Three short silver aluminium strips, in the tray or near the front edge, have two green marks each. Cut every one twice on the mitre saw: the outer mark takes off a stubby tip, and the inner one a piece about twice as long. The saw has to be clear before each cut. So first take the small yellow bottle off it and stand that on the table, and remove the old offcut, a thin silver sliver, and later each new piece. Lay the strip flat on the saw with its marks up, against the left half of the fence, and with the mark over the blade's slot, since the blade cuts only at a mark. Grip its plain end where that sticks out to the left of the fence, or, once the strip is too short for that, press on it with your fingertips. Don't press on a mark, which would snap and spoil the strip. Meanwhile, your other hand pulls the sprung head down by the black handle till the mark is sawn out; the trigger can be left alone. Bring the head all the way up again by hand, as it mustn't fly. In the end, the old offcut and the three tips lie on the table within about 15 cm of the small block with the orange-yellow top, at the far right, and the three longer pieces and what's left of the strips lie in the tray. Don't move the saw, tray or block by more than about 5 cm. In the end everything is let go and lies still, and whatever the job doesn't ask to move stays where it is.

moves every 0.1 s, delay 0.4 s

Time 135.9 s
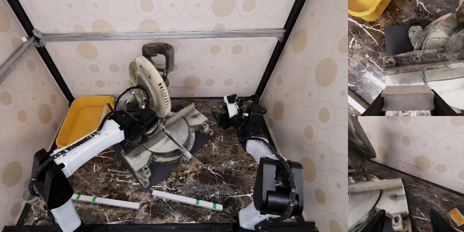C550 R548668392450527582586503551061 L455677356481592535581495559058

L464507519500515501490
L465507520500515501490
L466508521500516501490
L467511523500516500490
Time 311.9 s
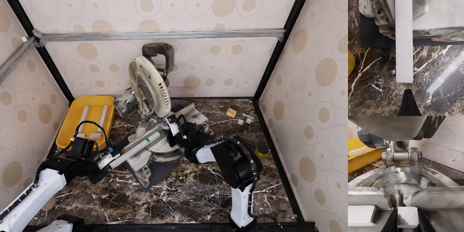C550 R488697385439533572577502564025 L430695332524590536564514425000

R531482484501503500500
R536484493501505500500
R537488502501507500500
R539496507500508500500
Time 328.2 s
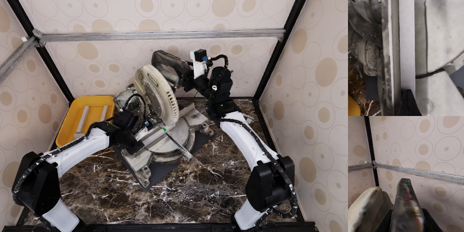C550 R504611395437488577577504564037 L461692360523591534564512424000

R533539472492501498500 L494525492493499505500
R532541473492501499500 L494525492493499505500
R526535480492501499500 L494525492493499505500
R500500500500500500500 L494525492493499505500
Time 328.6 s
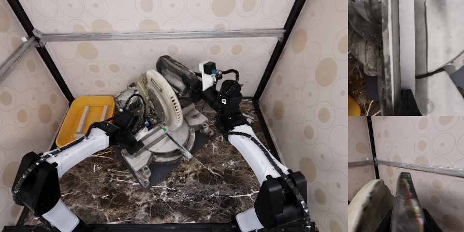C550 R511618386437489577577503564037 L461692360523591534564512424000

R500500500 L494525492493499505500
R499497504 L494525492493499505500
R500498504 L494525492493499505500
R499498504 L494525492493499505500
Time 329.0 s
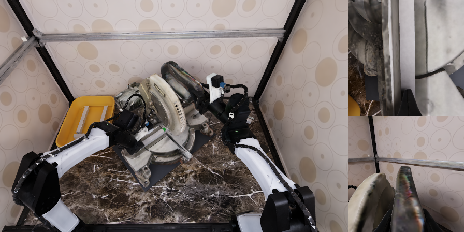C550 R517624379437488577577503564037 L461692360523591534564512424000

R499498505 L494525492493499505500
R499498505 L494525492493499505500
R499498506 L494525492493499505500
R499499506 L494525492493499505500
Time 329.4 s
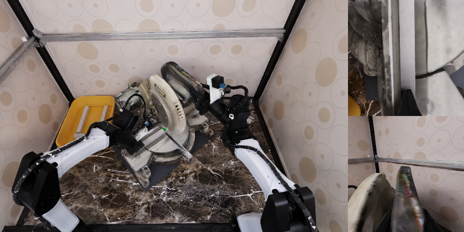C550 R517624379437488577577503563037 L461692360523591534564512424000

R499499506 L494525492493499505500
R500500506 L494525492493499505500
R500500506 L494525492493499505500
R500500506 L494525492493499505500
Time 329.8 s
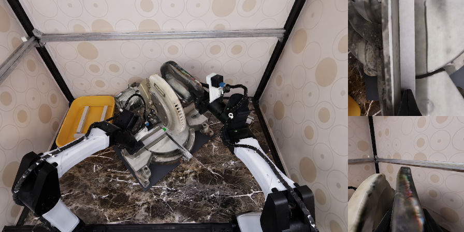C550 R516623380437488577577502563037 L461692360523591534564512424000

R500501506 L494525492493499505500
R500501506 L494525492493499505500
R501502505 L494525492493499505500
R501502505 L494525492493499505500
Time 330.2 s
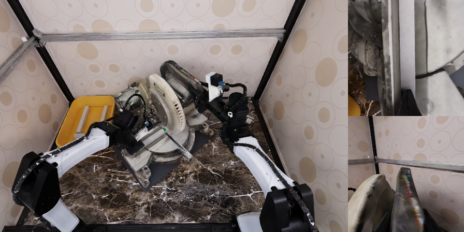C550 R516622381437487577577502563037 L461692360523591534564512424000

R501503504 L494525492493499505500
R501503504 L494525492493499505500
R503506503497500499500 L494525492493499505500
R505508502495499499500 L494525492493499505500
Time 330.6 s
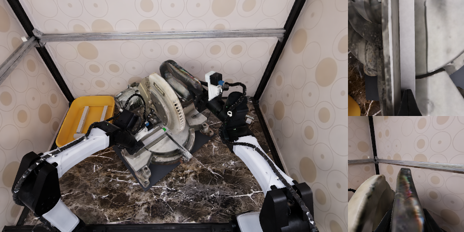C550 R515622381437487577577502564037 L461692360523591534564512424000

R507511500494499499500 L494525492493499505500
R508514499492499499500 L494525492493499505500
R510517498491498499500 L494525492493499505500
R511519496490498499500 L494525492493499505500
R517530488490498499500 L494525492493499505500
R523541481489498499500 L494525492493499505500
R527550475489498499500 L494525492493499505500
R520541483490498499500 L494525492493499505500
R518542485490498499500 L494525492493499505500
R518543486490498500500 L494525492493499505500
R519547484489498500500 L494525492493499505500
R516543487489498500500 L494525492493499505500
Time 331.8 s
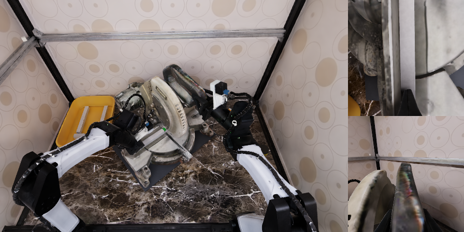C550 R520628375437488576577503564037 L461692360523591534564512424000

R513539491489499500500 L494525492493499505500
R511537493489499501500 L494525492493499505500
R511537493489499501500 L494525492493499505500
R511536494488499501500 L494525492493499505500
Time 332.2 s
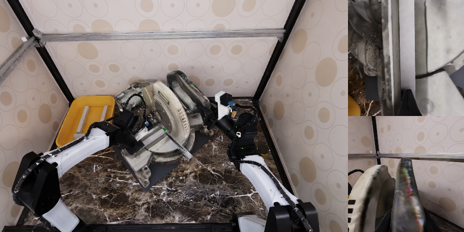C550 R524635370436488576577502564037 L461692360523591534564512424000

R509534495488498500500 L494525492493499505500
R509533496488498501500 L494525492493499505500
R509533496488498501500 L494525492493499505500
R509534496488498501500 L494525492493499505500
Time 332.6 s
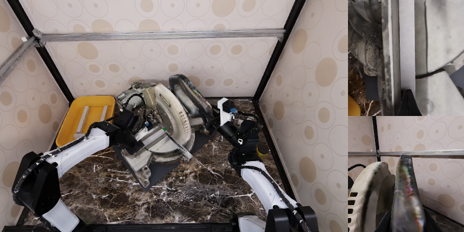C550 R526639367437487576577502564037 L461692360523591534564512424000

R508533496488499501500 L494525492493499505500
R507530498488499501500 L494525492493499505500
R507528499488499501500 L494525492493499505500
R506527500488499501500 L494525492493499505500
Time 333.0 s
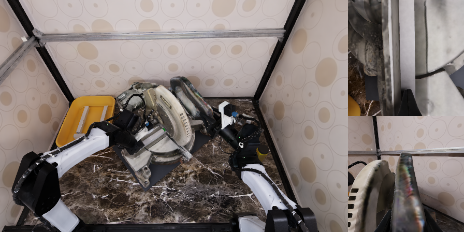C550 R527642366437487576577502564037 L461692360523591534564512424000

R506527500488499501500 L494525492493499505500
R506526500488499501500 L494525492493499505500
R506526500487499501500 L494525492493499505500
R506526500487499501500 L494525492493499505500
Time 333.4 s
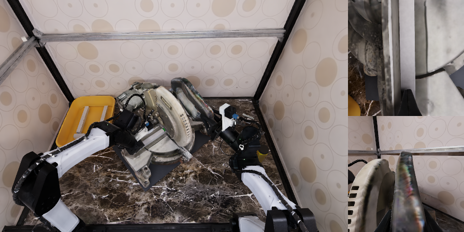C550 R528643365437487576577502564037 L461692360523591534564512424000

R506526500487499501500 L494525492493499505500
R507529498489499501490 L494525492493499505500
R508532496490499502490 L494525492493499505500
R508530496491499502490 L494525492493499505500
R507526497492499502490 L494525492493499505500
R506523498493498502490 L494525492493499505500
R506522497494499502490 L494525492493499505500
R506520497495498502490 L494525492493499505500
R506519497496498502490 L494525492493499505500
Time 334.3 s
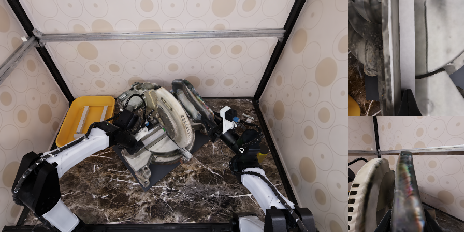C550 R529645364437486576577502564037 L461692360523591534564512424000

R506519497496498503490 L494525492493499505500
R506520497496498503490 L494525492493499505500
R506520497496498503490 L494525492493499505500
R505520497496498502490 L494525492493499505500
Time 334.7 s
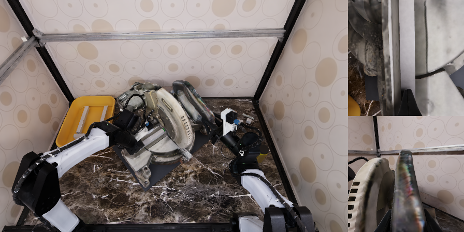C550 R529647363437484576577502564037 L461692360523591534564512424000

R505520497495498502490 L494525492493499505500
R505522497495498502490 L494525492493499505500
R506523496495498502490 L494525492493499505500
R506525496495498502490 L494525492493499505500
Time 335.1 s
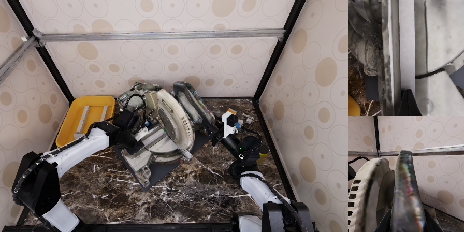C550 R530649362438482576577502564037 L461692360523591534564512424000

R506525495495498502490 L494525492493499505500
R506525495495498502490 L494525492493499505500
R505525495494498502490 L494525492493499505500
R505525495494498502490 L494525492493499505500
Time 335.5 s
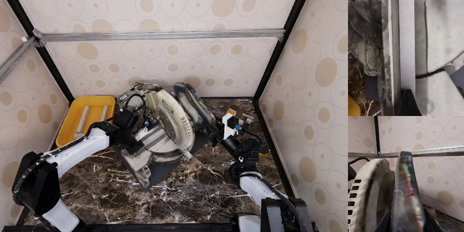C550 R530650362438479576577502564037 L461692360523591534564512424000

R505526495494498502490 L494525492493499505500
R505526495494498502490 L494525492493499505500
R505525496494498502490 L494525492493499505500
R504523496493498501490 L494525492493499505500
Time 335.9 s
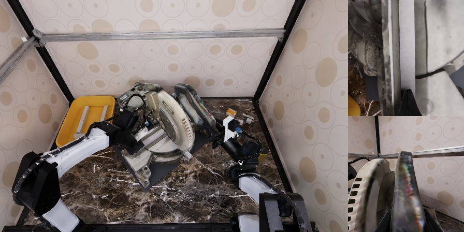C550 R531651361438477575577502564037 L461692360523591534564512424000

R504521497493498501490 L494525492493499505500
R504520498492498501490 L494525491493499505500
R503520498492498501490 L494525492493499505500
R503520498492498501490 L494525491493499505500
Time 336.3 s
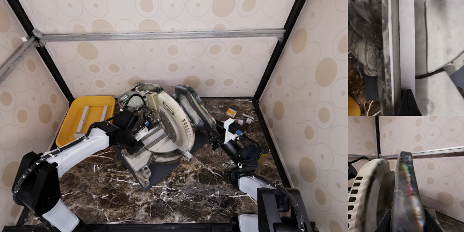C550 R531653361439475575577502564037 L461692360523591534564512424000

R503520498492498501490 L494525492493499505500
R504520498492498501490 L494525492493498505500
R504522497493498501490 L494525492493499505500
R504524496493497502490 L494525492493499505500
R505526495494497502490 L494525492493499505500
R505526495494497502490 L494525492493499505500
R504524496494497502490 L494525491493499505500
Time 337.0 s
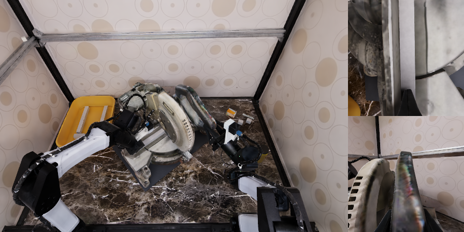C550 R531653360439475575577502564037 L461692360523591534564512424000

R504522497493497501490 L494525492493499505500
R503520497492497501490 L494525491493499505500
R503519498492497501490 L494525492493499505500
R503519498492497501490 L494525492493499505500
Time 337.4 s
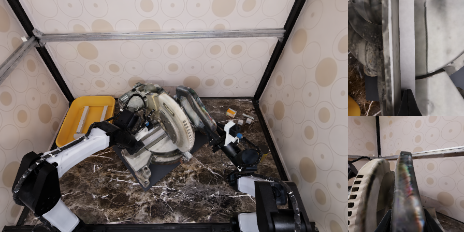C550 R532655360439472575577502564037 L461692360523591534564512424000

R503519498492497501490 L494525492493499505500
R503519498492497501490 L494525491493499505500
R503519498492497501490 L494525492493499505500
R501512500491497499504 L494525491493499505500
R500506502490497498500 L494525492493499505500
R498500505489497497500 L494525492493499505500
R497496506489497497500 L494525492493499505500
R495483511488498495500 L494525491493499505500
